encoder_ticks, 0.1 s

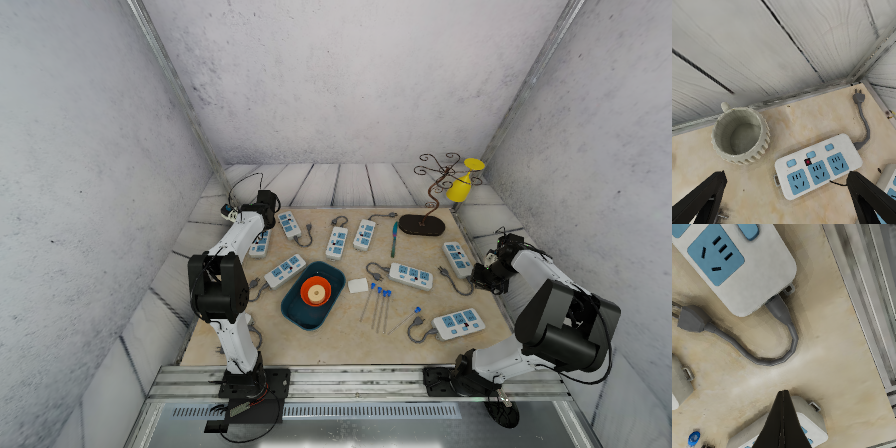R joints -28 94 65 -55 0 2, 273 -451 79, 10 -4 -99, -51 -86 -2, 0. L joints -2 113 97 -53 -46 -66, 449 415 181, 29 71 -65, 94 -32 7, 95. Camera -55 60 801, 66 0 -75, -1 -100 0
1728,3115,2787,1422,2043,2073,0,2029,3330,3153,1449,1530,1299,95

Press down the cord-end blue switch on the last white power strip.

1742,3198,2897,1410,2053,2071,0,2029,3330,3153,1449,1530,1299,95
